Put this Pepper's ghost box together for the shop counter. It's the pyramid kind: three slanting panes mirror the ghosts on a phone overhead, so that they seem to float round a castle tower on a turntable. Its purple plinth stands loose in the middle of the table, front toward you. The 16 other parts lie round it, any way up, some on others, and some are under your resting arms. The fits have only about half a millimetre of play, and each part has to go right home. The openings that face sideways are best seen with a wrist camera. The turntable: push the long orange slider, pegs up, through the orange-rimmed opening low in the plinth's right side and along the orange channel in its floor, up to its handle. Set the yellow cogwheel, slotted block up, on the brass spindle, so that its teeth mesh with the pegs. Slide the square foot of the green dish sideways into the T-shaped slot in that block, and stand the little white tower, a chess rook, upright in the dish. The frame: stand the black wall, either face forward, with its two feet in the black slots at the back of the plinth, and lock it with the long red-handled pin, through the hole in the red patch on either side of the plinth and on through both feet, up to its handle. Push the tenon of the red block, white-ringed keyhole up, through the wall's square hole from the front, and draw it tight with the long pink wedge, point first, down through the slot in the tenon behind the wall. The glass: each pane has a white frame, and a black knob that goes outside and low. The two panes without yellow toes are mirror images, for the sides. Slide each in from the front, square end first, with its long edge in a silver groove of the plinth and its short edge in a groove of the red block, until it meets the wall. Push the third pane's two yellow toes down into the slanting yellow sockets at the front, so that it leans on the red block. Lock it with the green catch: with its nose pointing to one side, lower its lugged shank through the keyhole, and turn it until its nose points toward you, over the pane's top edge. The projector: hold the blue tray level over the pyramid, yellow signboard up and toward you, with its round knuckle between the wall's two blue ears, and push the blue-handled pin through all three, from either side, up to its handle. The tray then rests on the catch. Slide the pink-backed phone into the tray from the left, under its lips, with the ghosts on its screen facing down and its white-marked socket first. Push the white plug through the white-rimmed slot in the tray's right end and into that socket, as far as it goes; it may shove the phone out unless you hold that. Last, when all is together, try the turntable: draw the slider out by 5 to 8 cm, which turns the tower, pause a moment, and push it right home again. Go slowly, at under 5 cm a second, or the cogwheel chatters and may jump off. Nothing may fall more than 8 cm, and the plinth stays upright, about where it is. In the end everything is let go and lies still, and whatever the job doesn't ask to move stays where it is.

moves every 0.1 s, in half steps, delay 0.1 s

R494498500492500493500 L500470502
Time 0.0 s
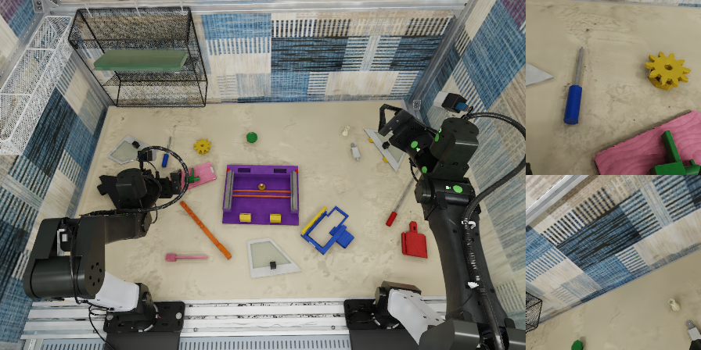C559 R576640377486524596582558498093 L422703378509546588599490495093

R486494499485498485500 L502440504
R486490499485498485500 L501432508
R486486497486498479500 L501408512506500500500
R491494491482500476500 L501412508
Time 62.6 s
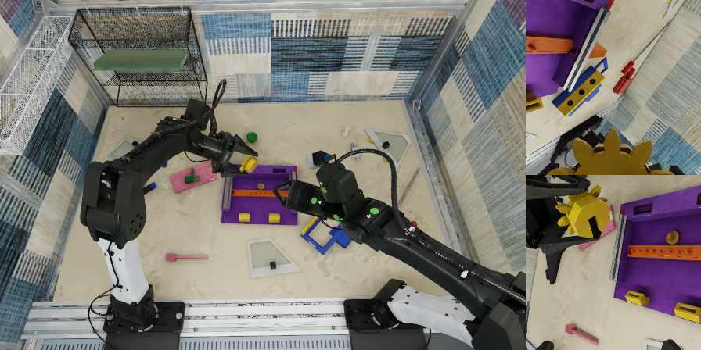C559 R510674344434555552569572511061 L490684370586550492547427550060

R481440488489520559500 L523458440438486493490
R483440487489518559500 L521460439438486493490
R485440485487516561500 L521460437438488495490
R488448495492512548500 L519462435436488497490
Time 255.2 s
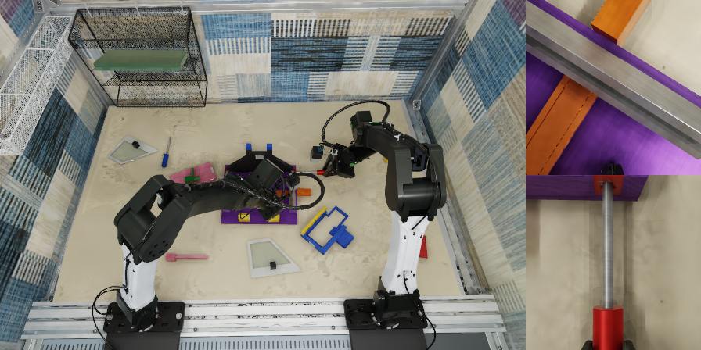C559 R545720385449586506503495600016 L509722358541587526551501414000

R476510494495502514490 L485522487493498509500
R477508490495504512490 L483520489493498509500
R475504486493506509490 L483520489493498509500
R475500488491504507490 L483522489493498509500
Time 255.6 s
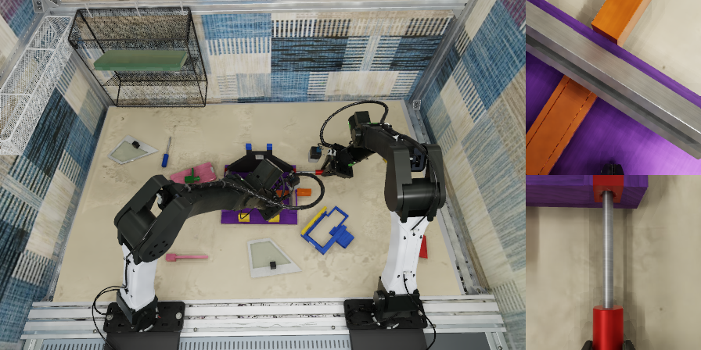C559 R544720385448585507503493600016 L509722358541587526551501414000

R473496490490502503490 L483522487493498509500
R470496496490500505490 L483522487493498509500
R470498502490496505490 L485520487493498509500
R478504504491496509490 L483522487493498509500
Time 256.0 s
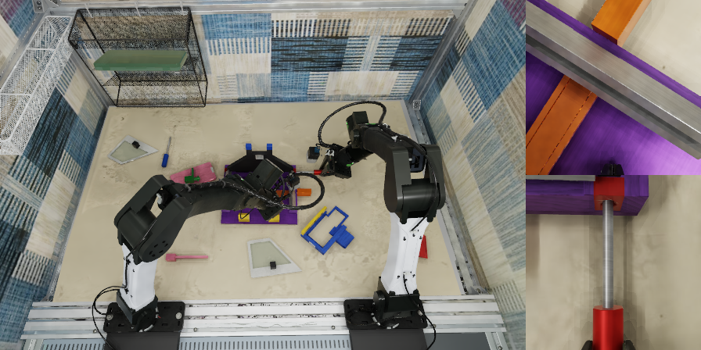C559 R542720385449586507503493600016 L509722358541587526551501414000

R484510505493498513490 L483522487493498509500
R480512498495500516490 L483522489493498509500
R475512492495502516490 L483522489493498509500
R473508490495504514490 L483522489493498509500
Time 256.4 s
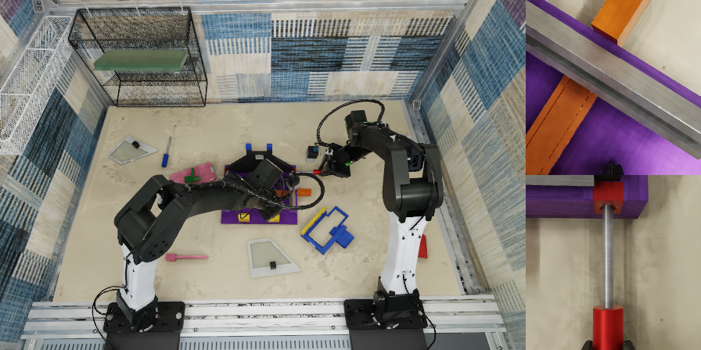C559 R542720385449586506503495600016 L509722358541587526551501414000

R475502486493506509490 L485520487493498509500
R473498490492504505490 L485520487493498509500
R471496492490502503490 L483520487493498509500
R474500494489502507490 L483522489493498509500
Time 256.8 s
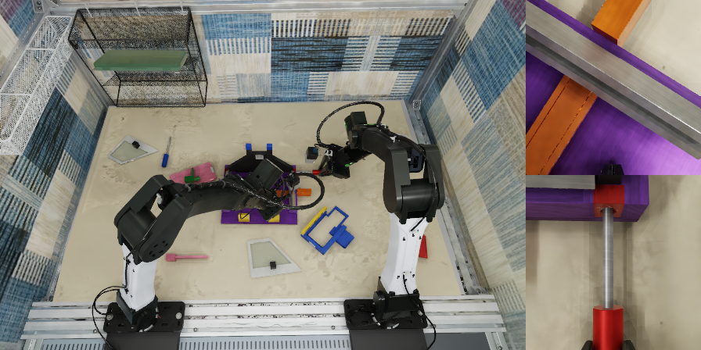C559 R541720385449586508503493600016 L509722358541587526551501414000

R480504500491502509490 L483520489493498509500
R472504498491500509490 L483522487493498509500
R458504499491500509490 L483520487493498509500
R460504499491500509490 L483522487493498509500
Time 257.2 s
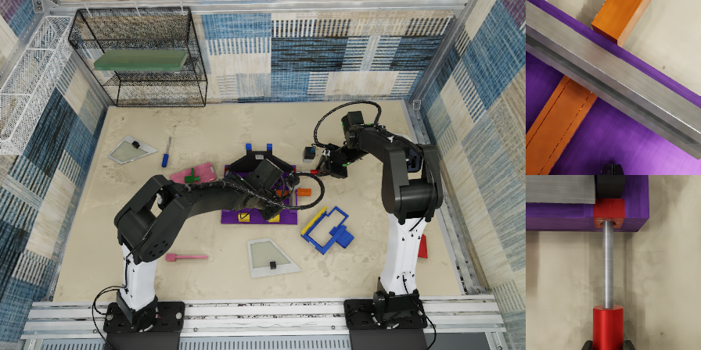C559 R540720385449586508503493600016 L509722358541587526551501414000

R454504498491500509490 L483522489493498509500
R454506498491500511490 L483522487493498509500
R454506498491500511490 L483522487493498509500
R452506498491500511490 L483522487493498509500
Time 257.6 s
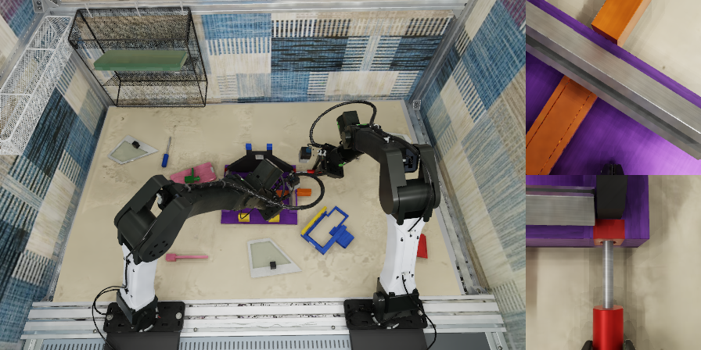C559 R537720385449586508503493600016 L509722358541587526551501414000

R456506497489500511490 L483522489493498509500
R464504497491500511490 L483522489493498509500
R466504497491500511490 L483520487493498509500
R466504497491500509490 L483522487493498509500
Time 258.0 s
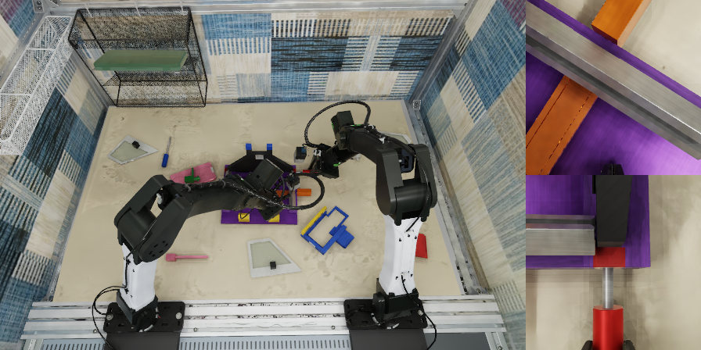C559 R533720385449586508503493600016 L509722358541587526551501414000

R462504497491500509490 L483522487493498509500
R460506499491500511490 L483522487493498509500
R464506497489500511490 L483522487493498509500
R468504497489500511490 L483522487493498509500
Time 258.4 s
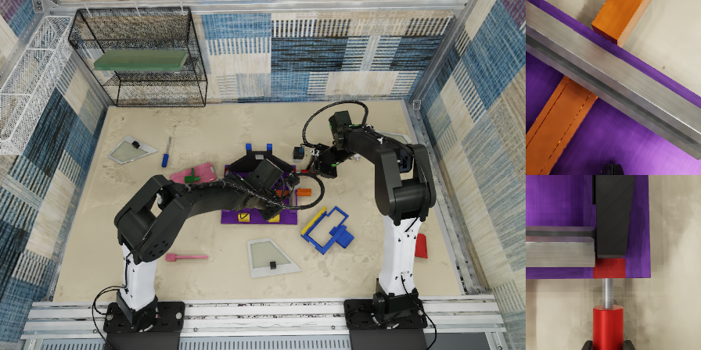C559 R532720385449586508503493600016 L509722358541587526551501414000

R472504498489500509490 L483522489493498509500
R476504498491500509490 L483522487493498509500
R476506498491500509490 L483522487493498509500
R478506498491500509490 L483522487493498509500
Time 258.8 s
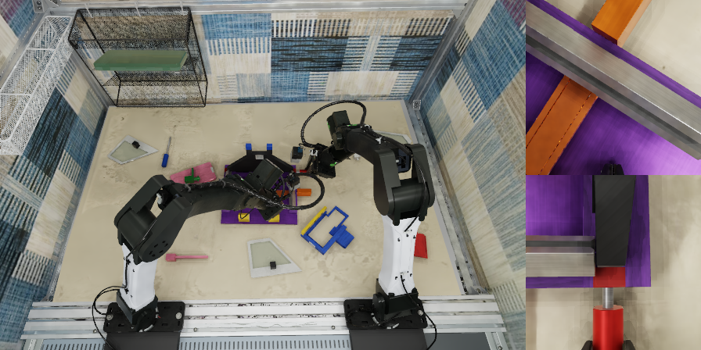C559 R531720385449586507503493600016 L509722358541587526551501414000

R480504496491500509490 L483522489493498509500
R488504497493500509490 L483522487493498509500
R490504497495500508490 L483522487493498509500
R490504497497500508490 L483522487493498509500
